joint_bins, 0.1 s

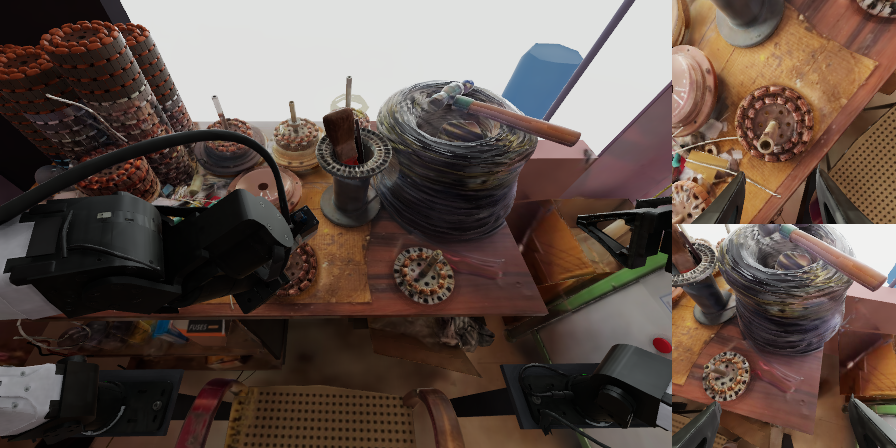R joints 36 36 62 -65 18 14, 178 -334 282, 78 19 -59, 24 -97 0, 91. L joints -68 81 64 -48 -21 -6, 179 119 157, 49 -24 -83, -76 -59 -28, 49. Camera -26 24 549, 59 -1 -81, -1 -100 1

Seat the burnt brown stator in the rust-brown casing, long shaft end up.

129 128 128 128 128 128 254 128 128 126 130 127 128 139
